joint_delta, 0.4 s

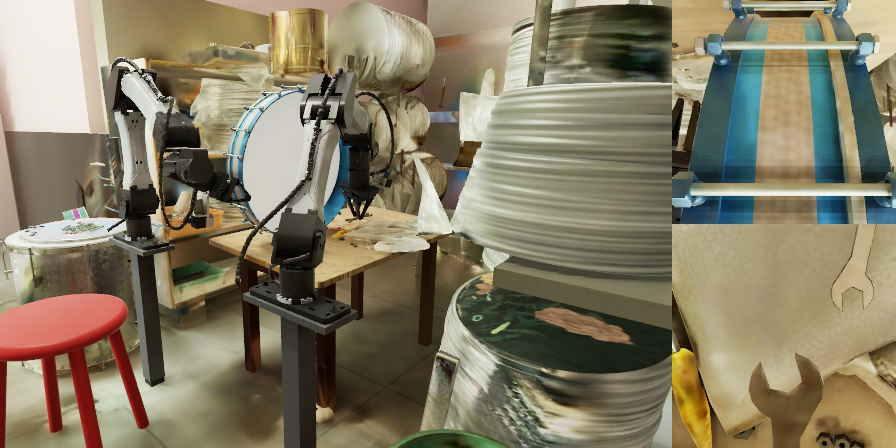R joints 24 124 102 -53 -4 36, 432 -105 87, 21 17 -96, -18 -96 -21, 19. L joints -92 88 54 -54 -63 97, 143 51 160, 89 -4 -45, 8 99 7, 71. Camera -487 -828 325, 73 64 -22, 66 -75 0

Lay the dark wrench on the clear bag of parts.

R474618681468502609481 L500500500500500500459
